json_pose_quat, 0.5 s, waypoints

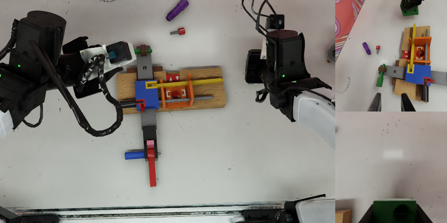R 381 -261 75, 68 -2 -74, -3 -100 1, 46. L 312 69 198, 41 -67 -62, -91 -25 -33, 23. Camera 0 0 854, 31 -5 -95, -3 -100 4
{"right": {"position": [0.381, -0.261, 0.075], "rotation": [0.008, 0.932, -0.011, 0.363], "gripper": 0.046}, "left": {"position": [0.312, 0.069, 0.198], "rotation": [0.125, 0.671, -0.600, 0.417], "gripper": 0.023}}

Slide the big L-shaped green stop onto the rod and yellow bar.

{"right": {"position": [0.338, -0.220, 0.077], "rotation": [-0.009, 0.925, 0.029, 0.379], "gripper": 0.000}, "left": {"position": [0.312, 0.070, 0.197], "rotation": [0.124, 0.671, -0.601, 0.417]}}
